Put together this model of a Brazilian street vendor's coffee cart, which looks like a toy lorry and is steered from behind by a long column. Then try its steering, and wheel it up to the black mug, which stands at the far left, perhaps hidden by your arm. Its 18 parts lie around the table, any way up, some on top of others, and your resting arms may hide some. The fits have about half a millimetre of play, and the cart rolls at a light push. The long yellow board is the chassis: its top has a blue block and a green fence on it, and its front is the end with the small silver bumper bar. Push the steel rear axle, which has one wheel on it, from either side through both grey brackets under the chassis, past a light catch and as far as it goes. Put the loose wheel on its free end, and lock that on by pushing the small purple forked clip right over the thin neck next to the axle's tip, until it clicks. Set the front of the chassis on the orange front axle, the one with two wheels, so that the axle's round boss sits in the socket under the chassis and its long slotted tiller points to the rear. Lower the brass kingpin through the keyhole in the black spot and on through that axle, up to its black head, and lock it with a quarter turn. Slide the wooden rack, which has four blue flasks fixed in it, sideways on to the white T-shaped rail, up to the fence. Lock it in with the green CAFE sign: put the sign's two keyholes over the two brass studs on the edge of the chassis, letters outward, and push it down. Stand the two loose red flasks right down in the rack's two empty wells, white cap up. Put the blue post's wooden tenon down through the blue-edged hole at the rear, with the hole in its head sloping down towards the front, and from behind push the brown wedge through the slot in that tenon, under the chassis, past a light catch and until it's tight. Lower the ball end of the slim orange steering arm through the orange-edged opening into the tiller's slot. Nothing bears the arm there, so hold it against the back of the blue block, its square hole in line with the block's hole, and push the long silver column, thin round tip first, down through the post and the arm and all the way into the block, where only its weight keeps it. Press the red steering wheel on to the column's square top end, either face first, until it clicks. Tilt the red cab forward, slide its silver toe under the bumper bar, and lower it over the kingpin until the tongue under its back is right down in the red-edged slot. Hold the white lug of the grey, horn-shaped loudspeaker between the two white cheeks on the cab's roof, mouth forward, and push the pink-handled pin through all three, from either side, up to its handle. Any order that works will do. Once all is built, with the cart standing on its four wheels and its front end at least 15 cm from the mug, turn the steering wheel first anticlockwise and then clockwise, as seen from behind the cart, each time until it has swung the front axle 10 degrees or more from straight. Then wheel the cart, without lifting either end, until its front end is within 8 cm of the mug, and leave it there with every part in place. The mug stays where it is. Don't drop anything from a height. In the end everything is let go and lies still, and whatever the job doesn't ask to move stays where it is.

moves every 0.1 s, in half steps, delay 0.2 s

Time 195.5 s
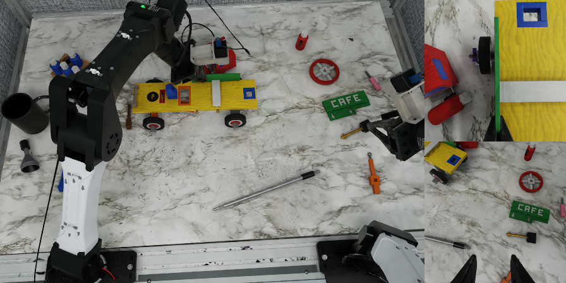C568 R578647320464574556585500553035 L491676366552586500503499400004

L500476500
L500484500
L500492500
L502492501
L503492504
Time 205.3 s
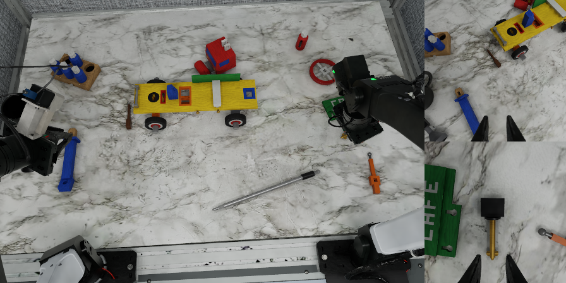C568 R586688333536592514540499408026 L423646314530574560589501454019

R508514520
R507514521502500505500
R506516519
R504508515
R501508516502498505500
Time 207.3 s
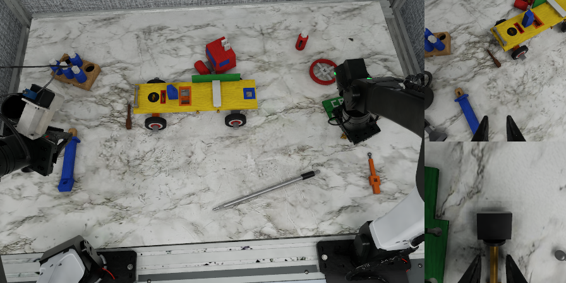C568 R589696336535593511540496408026 L424646314530574560589501454019

R500500500500500500473
R500500500501500498473
R501500498501500498490
R500500500501500498493
R501500498501500498493
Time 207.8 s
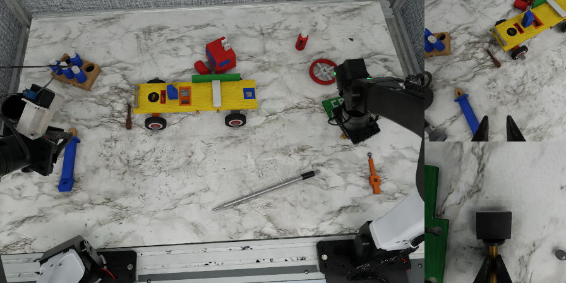C568 R589696336535593511540496408007 L424646314531574560589500454019

R501500498500500500493
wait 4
R501472498 L517486515496504489505
R501444498 L533470532494506481505
R493428501502494501493 L549456549491508473500
R487414512505486503493 L555446556488506470500
R483418516507482504493 L554450549488502470500
R473434513505474507493 L557454546485502468500
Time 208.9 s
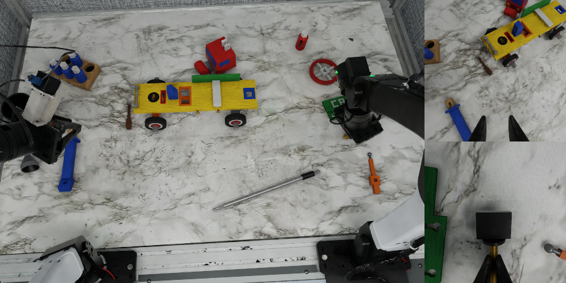C568 R589690335535593511541495409007 L430642321542573554585490449024

R464446513504466509493 L561460544480502468500
R459450515506464510493 L563460545479502470500
R457452519508460511493 L567464540478502471500
R454452520511460510493 L571466537477502471500
R454454520511460510493 L572470536476504472500
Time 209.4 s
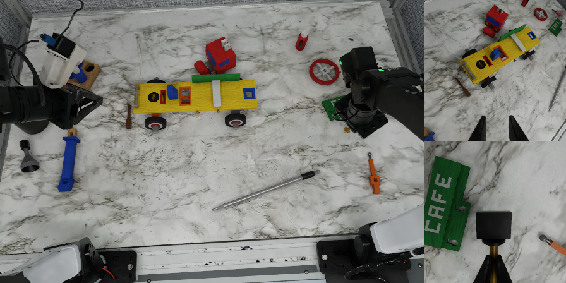C568 R585683336529594517556498417007 L443635331557569545579470447024

R454456522512458508493 L574474535473504473500
R454458520512458508493 L578478532472504475500
R454460520512458508493 L580478528471504477500
R454460520513458509493 L581480525470504479500
R453460519513458509493 L582484523470504480500
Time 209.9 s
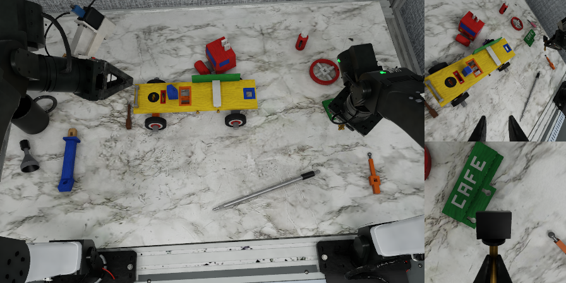C568 R578678338521594525574502432007 L459631337570565531570450448024

R453462519515458510493 L581488520470506483500
R452462516516458508493 L583492517470506485500
R450462515516458508493 L585494513470506485500
R450462515517458506493 L584496511469506487500
R450460515517458506493 L584500506468506488500
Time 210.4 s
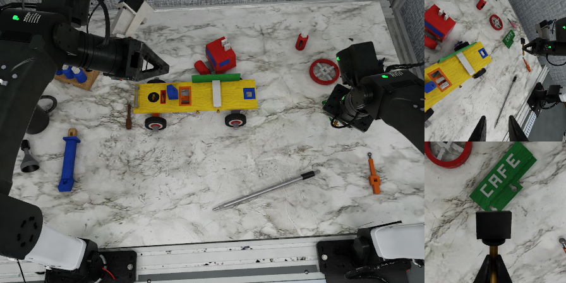C568 R572675339512594533587506452007 L477629341578561516560435454024

R453460514519458507493 L585502504470506489500
R453460514519458507493 L583504499469506491500
R451460514519458507493 L585508495470506492500
R448458514520456505493 L585508495470506494500
R449458513521458506493 L583512494471506495500
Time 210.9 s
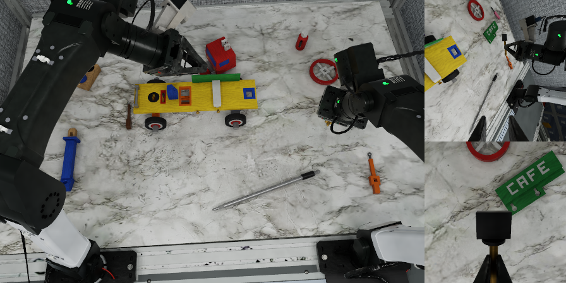C568 R566671339502592540596509473007 L495630341582557500553424462024

R450456511521458506493 L583516494475506496500
R450454511523458507493 L581522489476506499500
R449454513524458505493 L580524491479506498500
R444450510526452506493 L555514498487504498500
R438446507529448505493 L528508507492500498500
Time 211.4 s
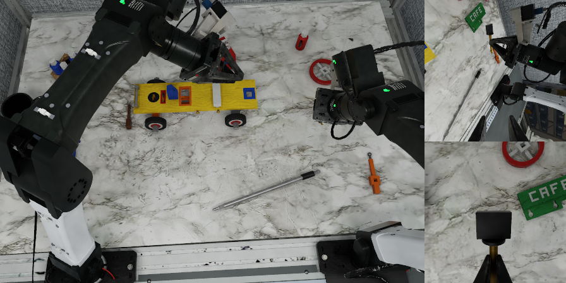C568 R559668339493589545599510496007 L512633336583554485549418472024

R435442505531444504493 L506500514
R431440504534442504493 L500498518
R431438504536440504493 L500500518
R432438502536440504493 L500502518
R434436498538442505493 L499504515
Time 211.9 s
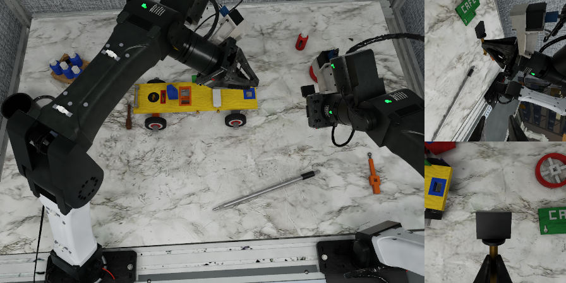C568 R551663338479584551596507528007 L516634335583553482548416474024

R433434496538442504493 L497506510
R432432493540442504493 L497504505
R434430494540442504493
R437434491540446504493
R442436491538450505493
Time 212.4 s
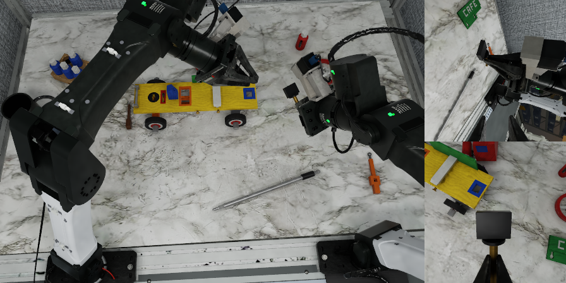C568 R543657336466577554584499554007 L516634337583553483548416475024

R449440490535456506493
R460446496528468507493
R463450497525472508493
R464452496524476510493
R465452494524476510493
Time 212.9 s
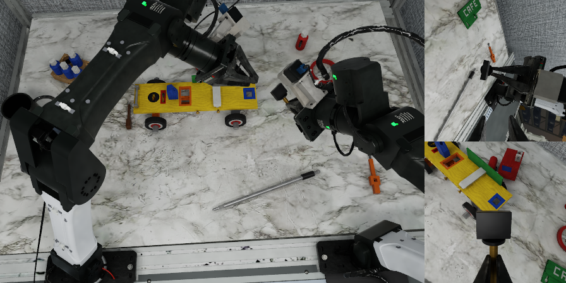C568 R537653334455570555568488572007 L516634337583553483549416475024

R465450494524476510493
R465446494524474510493
R464448496524476510493
R469454496520480510493
R474456498517484511493
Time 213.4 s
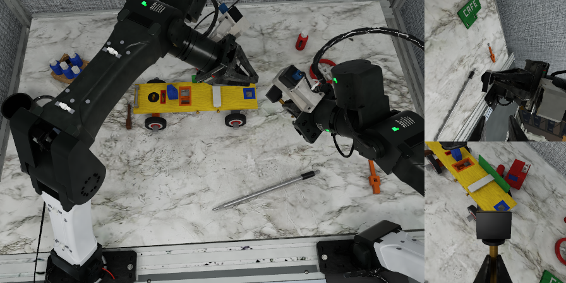C568 R534651333450567555561482577007 L516634337583553483548416475024

R478460500514488512493
R479460501513490511493
R479460501512492513493
R479460501512492513493
R481464502510492512493
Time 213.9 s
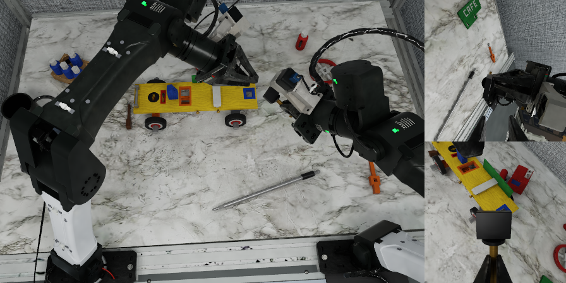C568 R533650332448566554558480579007 L516634337583553483548416475024

R486472502509494509493
R492482503504498504493
R496488503
R499492502
R501492503
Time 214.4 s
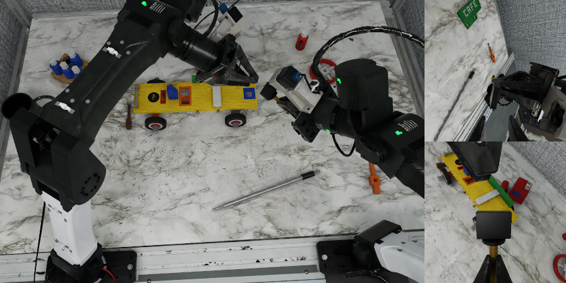C568 R531646332443561555556480580007 L516634337583553483548416475024

R501492503
R501496503
hold
R503504499
R503502499
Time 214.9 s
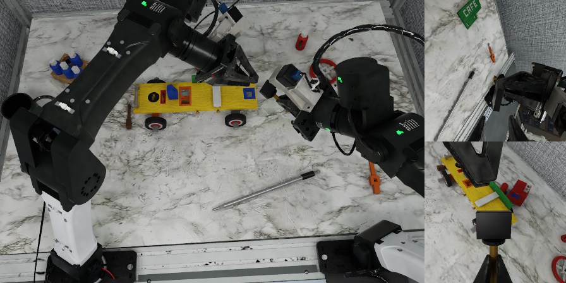C568 R530645332443560556556479580007 L516634337583553483548416475024

hold
R503504499
R503502499
R503504499
R504502500
R504502502
L510504498505498503500
L517508497509498504500
L524514496513496506500
L529518492513496509500
L528518489510496507500
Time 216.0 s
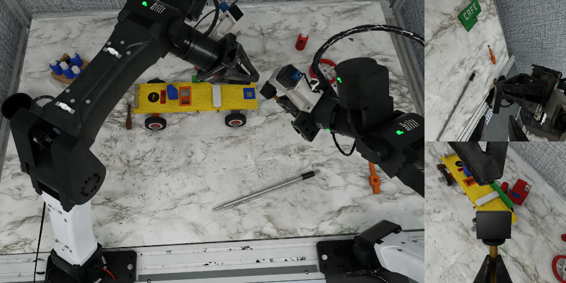C568 R531645332443561555556479580007 L517635338583554485549417473024

L523506494509494504500
L517504497507494504500
L513500496505494503500
L514500494504496500500
L515504492
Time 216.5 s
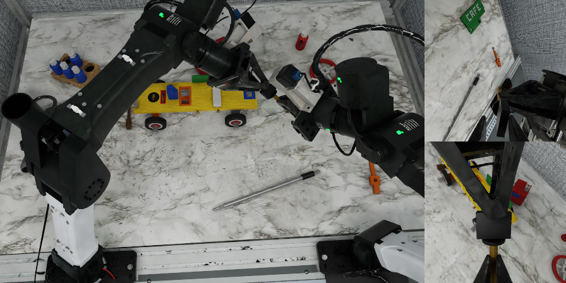C568 R531645332443561556556479580007 L522639337581557487551420470024

L515504492
L511498492
L506498492
L501498494
L501498494
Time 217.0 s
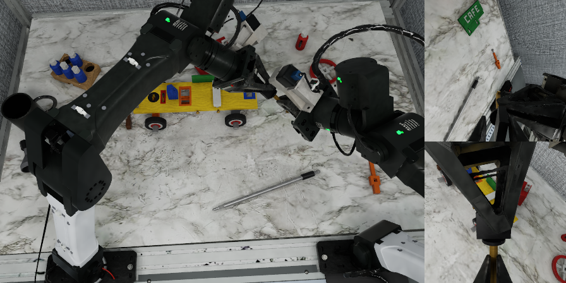C568 R531645332443561556556479580007 L525640336582556488551420469024

L501496494
L499496493
L499496493
L498490495
L497488496
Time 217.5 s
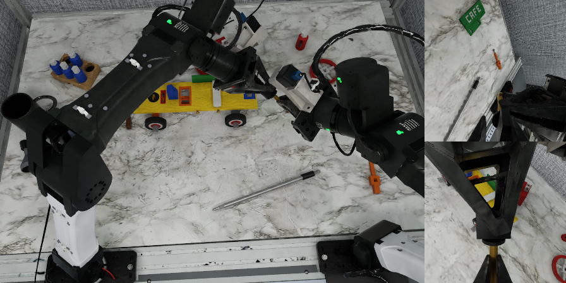C568 R531645332443561555556479580007 L525641336581557488552420470024

L499490497
L501494498
hold
hold
hold
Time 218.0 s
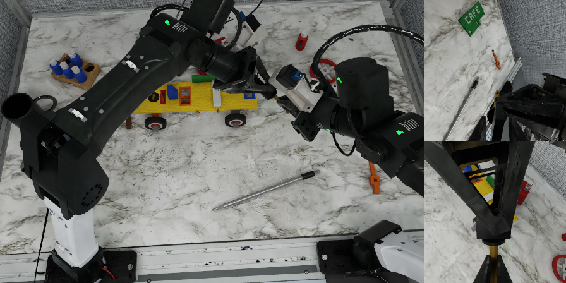C568 R531646332443561555556480580007 L525639336581557489552420469024

L500502500499500502477
L500502500499500502477
L500502500500500500490
L500502500497500501493
L501502498497500501493
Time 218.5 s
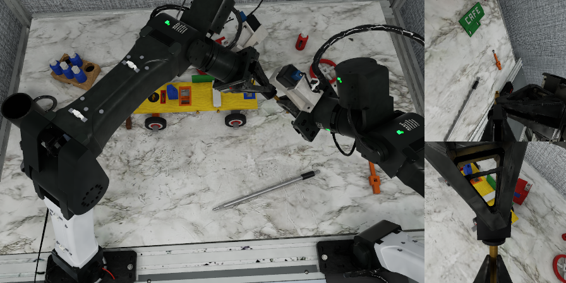C568 R531646332443561555557480580007 L525639336581557490552421468008

L500502500497500501493
hold
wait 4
R500500500502500501517
R500502500501500498517
R500502500501500498513 L503504499
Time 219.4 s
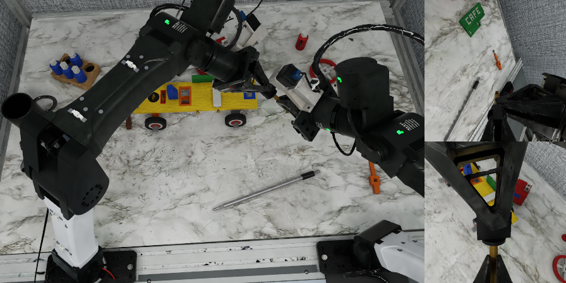C568 R530645332443560555556480580010 L524639336581558490553421469007

R502506496 L504502502
R503508495 L504502502
R503508495 L504500502
R515494483
R528482471494500499500 L504500502
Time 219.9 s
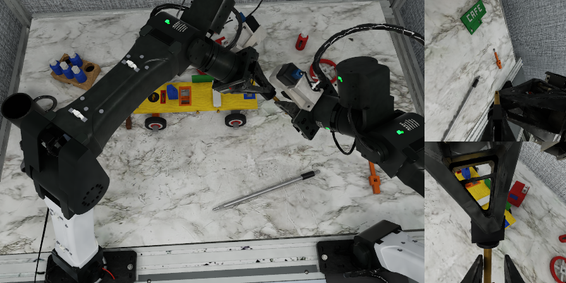C568 R530645333443560557557478579023 L524640335581558489553421471007

R538466459 L503500504
R542454452
R526466457496496503500
R510490467493494501500
R501508476491494500500
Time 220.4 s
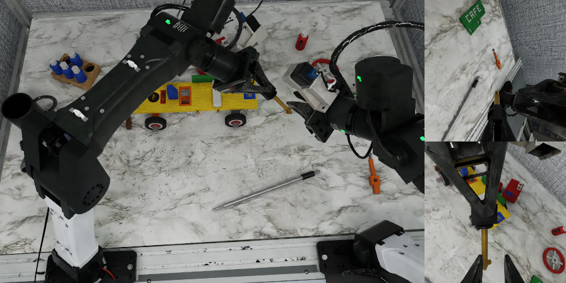C568 R537638329445559559559477578023 L525640336581558489553420470008

R497510483491494500500
R497506487495494502500
R496504489495496502500
R497502492
R499500493
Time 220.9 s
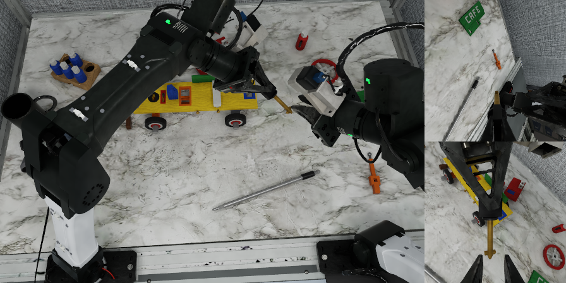C568 R537639327444561556557479579023 L525639336581557489552420469008

R497498496
R499496497
R500496500
R500496500
R500496500
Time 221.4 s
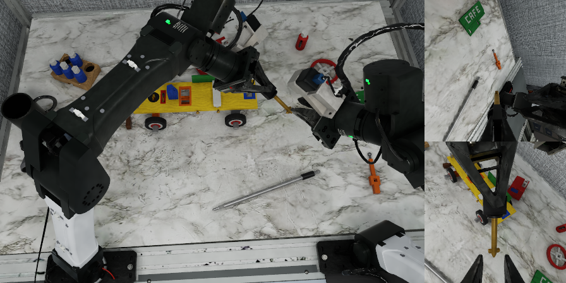C568 R537639326443561555556480580023 L525639336581557489552420469008

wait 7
R529508505495506497500 L486478502504494502493
R557516511489514495500 L472456506506490505493
R556518508489512495500 L472452506508490506493
R559522498487512494500 L458448513513484511493
R563526491485510495500 L440456522514480516493
R579528490482514496500 L421460528514474521493
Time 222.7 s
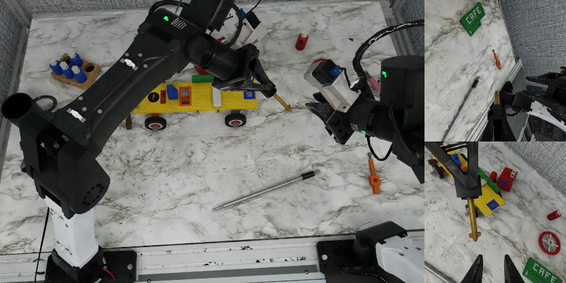C568 R546640328450564558564482575023 L524637336580559491554422469008

R559522489486508497500 L433458522516478517493
R553522479485508499500 L431460522517478520493
R556522472483510503500 L430466519516478521493
R573522469480516504500 L420470525517476524493
R554518473483510503500 L429472521514478521493
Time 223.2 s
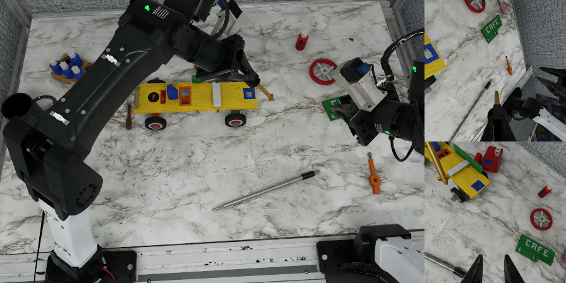C568 R561643328459570559574488566023 L515635341573568502566430472008

R545518464483510507500 L422474522515478523493
R547518459481512511500 L418476522516476526493
R558520455480518513500 L411478521517476529493
R534514463486508511500 L401482524517474533493
R502512474491496509500 L392484524518472536493
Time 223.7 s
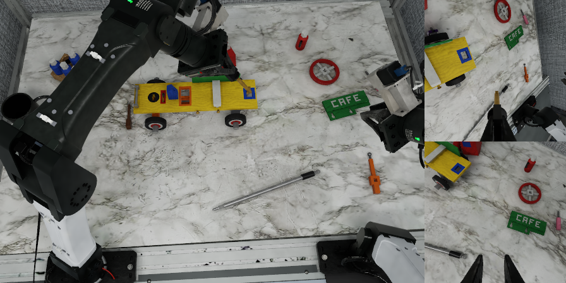C568 R577645323468574559585495552023 L503637346562577513578441478008

R484510483495490506500 L401484520515474532493
R484508488495492506500 L397488518513476536493
R487508491496494504500 L394496516513476538493
R488508492496494504500 L400498513511478537493
R490506493496494503500 L395502513510478538493
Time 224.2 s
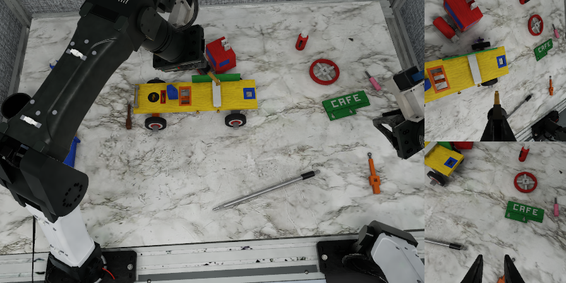C568 R579646321467574558586498551023 L488639351544587524590458486008

R494506495 L391508508507478539493
R496506498 L395510504505478538493
R498504499 L394522503503480539493
R500504500 L399528501500482540493
L403530501501482538493
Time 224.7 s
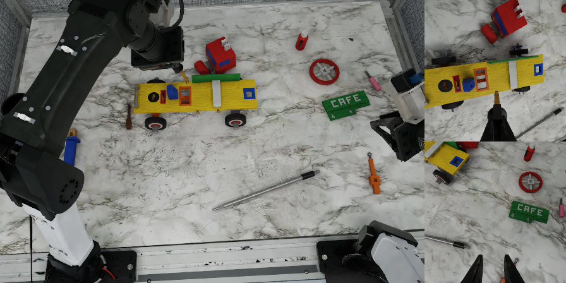C568 R578646320464575556584500554023 L474644355524593529597476496008

L422518499502486532493
L438522498501490525493
L453520501501492521493
L459526502500494518493
L462522504501494516493
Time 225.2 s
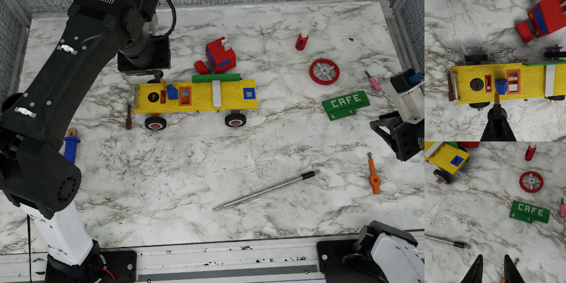C568 R578646320464575556584500554023 L464652355509596527600491501008

L465520503502494514493
L467520504500494513493
L467518504500494513493
L469518505500494513493
L468522502497494514493
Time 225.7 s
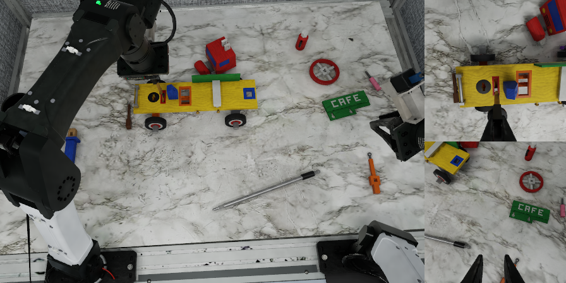C568 R578646320464575556584500554023 L462655356505596527600494501008

L470522501497494514493
L471518499498494513493
L472512497499494511493
L472508497499494511493
L474506498499494511493
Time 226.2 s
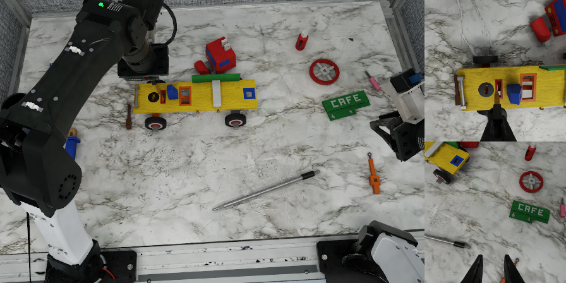C568 R578646320464575556584500554023 L462658356504596527600496502008

L474504498499494511493
L477504497498494508493
L484504496497496505493
L489504495
L496502494
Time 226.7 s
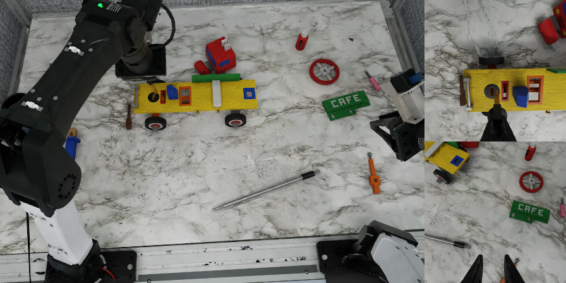C568 R578646320464575556584500554023 L459658357500596527600499504008

L501502494
hold
hold
hold
hold
